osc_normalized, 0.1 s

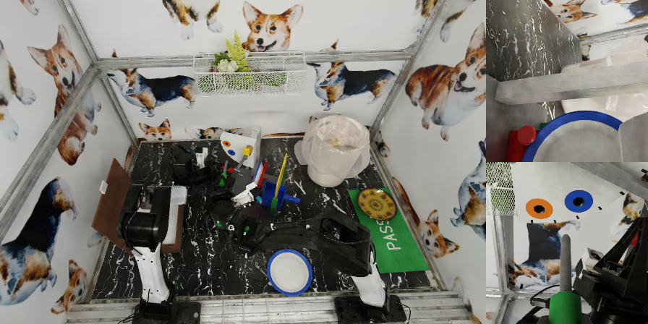R 341 130 231, 99 11 -5, -4 -13 -99, 18. L 465 123 139, 50 -83 -23, -10 -32 94, 15. Camera -128 69 894, 63 -1 -77, -3 -100 -1

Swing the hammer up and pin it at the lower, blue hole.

[0.000, 0.000, -0.002, 0.000, 0.000, 0.000, 1.00, 0.011, 0.030, 0.034, 0.068, -0.024, -0.003, 1.00]
